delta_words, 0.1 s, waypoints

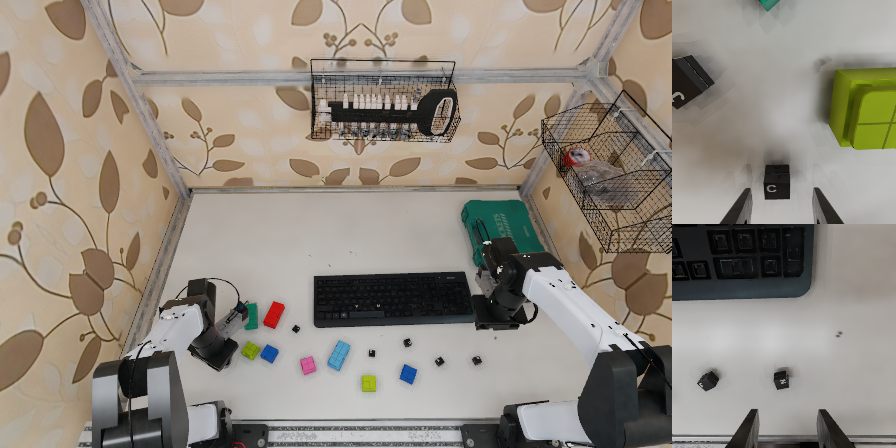R 336 801 343, 0 100 -1, 100 0 0, 36. L -284 877 293, 0 100 -3, 88 -2 -48, 37. Camera 905, -1 78 63, 100 1 0

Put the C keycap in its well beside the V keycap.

R left 1 down 1 tipaway 0 open 1 L left 1 down 2 away 3 tipaway 1 cw 1 close 1
